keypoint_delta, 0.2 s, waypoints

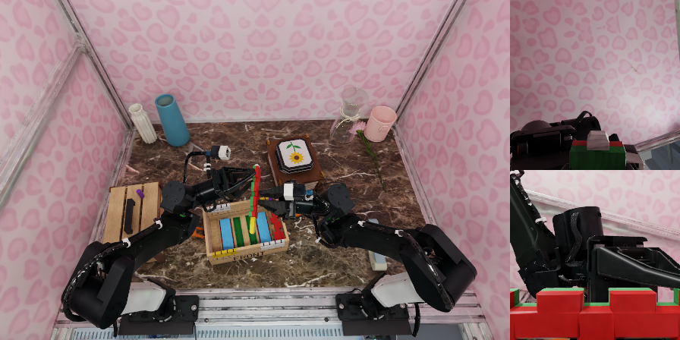R -3 636 341, -97 -22 2, 8 -24 97, 18. L -19 606 388, 94 -27 22, -22 -95 -22, 30. Camera 940, -2 83 55, 100 2 0

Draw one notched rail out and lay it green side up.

R500500500501496517499504482 L500500500507529507493471493
